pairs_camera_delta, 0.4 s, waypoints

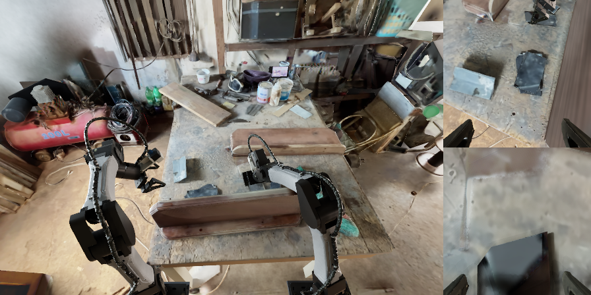R 160 150 1001, -10 25 96, 96 -21 16, 93. L -244 109 789, 65 23 72, 45 66 -61, 92. Camera 872, -2 -67 -75

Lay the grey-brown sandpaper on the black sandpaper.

R: position x=-2 y=+9 z=+12 rotation rx=+0.5 ry=-0.8 rz=-0.3 | L: position x=+0 y=+0 z=+0 grip=+1
